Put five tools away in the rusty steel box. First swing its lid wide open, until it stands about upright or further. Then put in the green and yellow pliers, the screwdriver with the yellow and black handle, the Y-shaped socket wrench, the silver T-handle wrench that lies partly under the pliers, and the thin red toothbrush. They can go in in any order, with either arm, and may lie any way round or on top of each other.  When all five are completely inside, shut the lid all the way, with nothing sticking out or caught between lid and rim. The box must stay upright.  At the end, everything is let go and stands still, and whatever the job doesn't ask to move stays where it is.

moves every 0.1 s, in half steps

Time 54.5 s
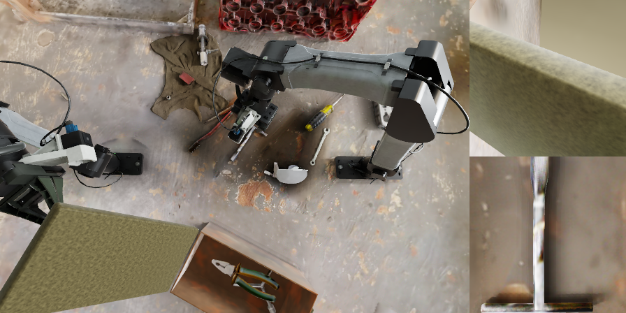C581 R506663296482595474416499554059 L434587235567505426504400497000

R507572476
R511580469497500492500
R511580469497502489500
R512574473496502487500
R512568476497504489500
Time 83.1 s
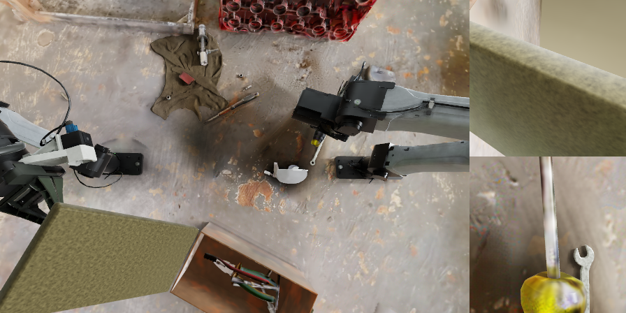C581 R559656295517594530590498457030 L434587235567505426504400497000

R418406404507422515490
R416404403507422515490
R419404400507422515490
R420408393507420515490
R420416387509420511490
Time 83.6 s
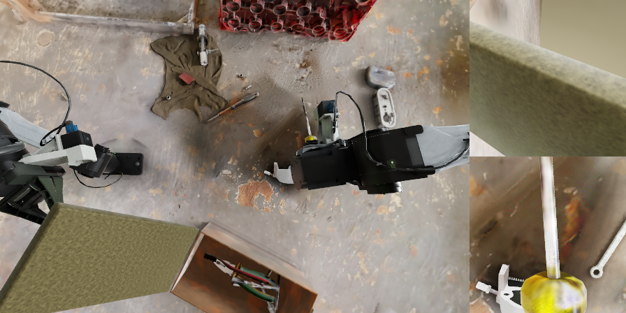C581 R544641274493594533600505508030 L434587235567505426504400497000

R423428378507422510490
R424436371507426510490
R430450366506432508490
R432458360506436508490
R435472357503442508490
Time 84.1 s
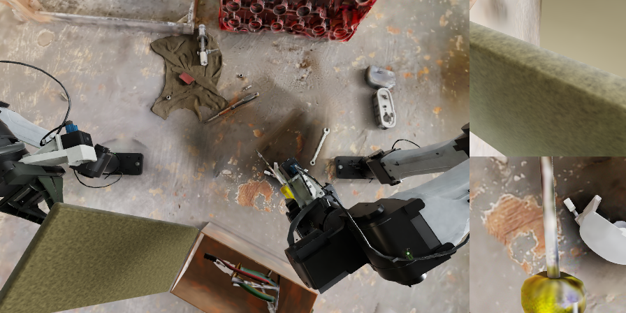C581 R527632242473593526580506560030 L434587235567505426504400497000

R438478354503446508490
R436484350500448511490
R438484346500450511490
R440484346500450511490
R439484344497450511490
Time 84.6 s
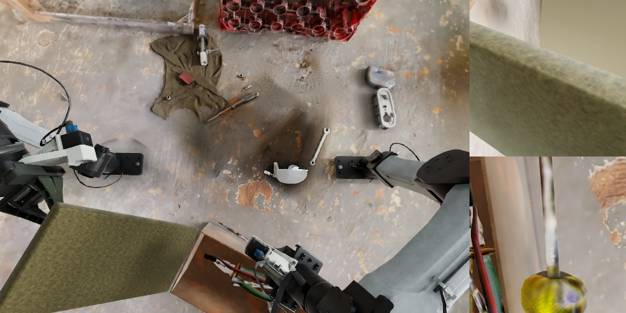C581 R515633210464592515554507584030 L434587235567505426504400497000

R445486358499454510490
R452486368497456509490
R468484403497466506490
R483482431497474503490
R495492462496486501490
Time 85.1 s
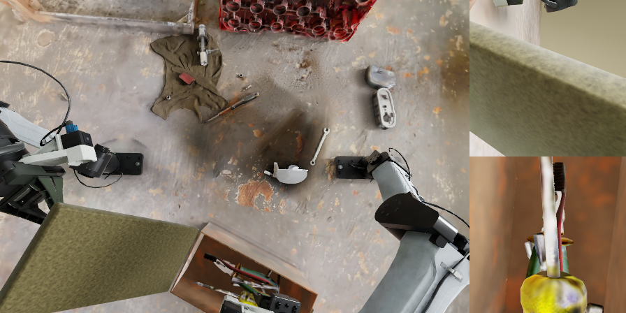C581 R506635189459591507535508593030 L434587235567505426504400497000

R501502476494494500490
R505532483494500497490
R508564489494504494490
R514584494494508489490
R514578497491512489490
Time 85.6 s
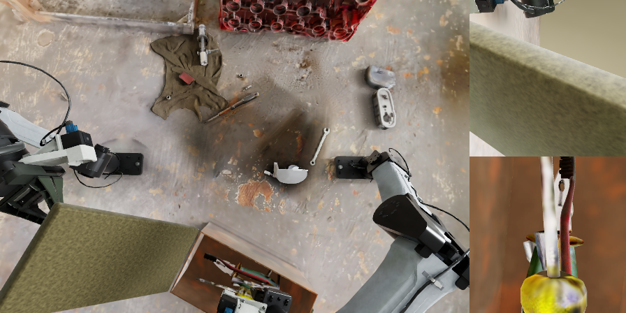C581 R505648187463593507535507593030 L434587235567505426504400497000

R511566494490512493490
R511566494490510496490
R510566498491508497490
R508564500494506497490
R507552498496504499490
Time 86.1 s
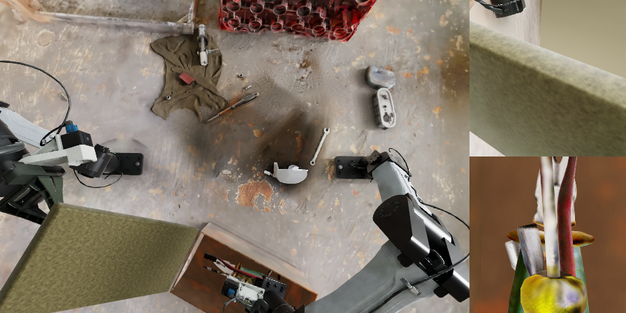C581 R507665187465593505538509592030 L434587235567505426504400497000

R504544499
R506534500
R506528500
R504516499
R504512499
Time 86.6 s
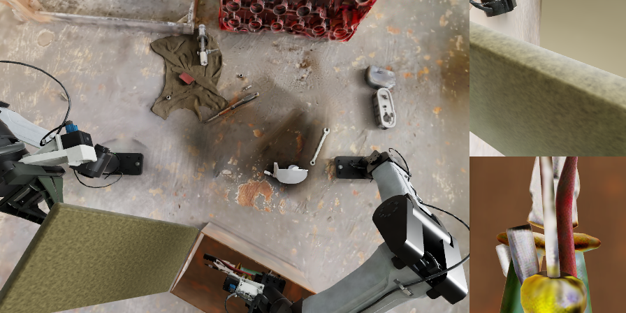C581 R507669187465593505538510592030 L434587235567505426504400497000

R503512500
R503512500
R504510501
R504510501
R504510501
R504510501
R504510501499504499515
